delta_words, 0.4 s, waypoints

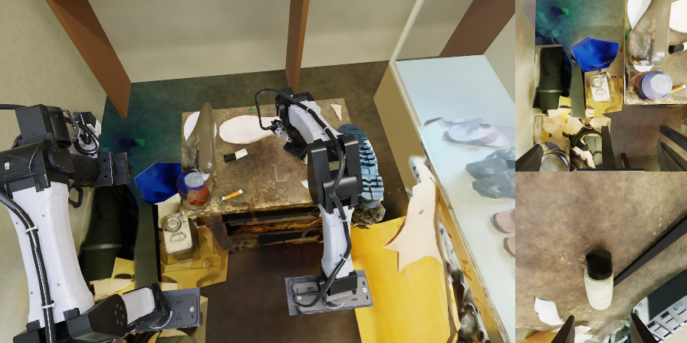R 139 832 514, 33 94 5, 60 -25 76, 43. L -346 588 320, -4 89 45, 100 -1 9, 92. Camera 896, -2 88 48, 100 2 0

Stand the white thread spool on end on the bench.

R right 3 down 53 away 4 tipnear 2 open 1 L right 0
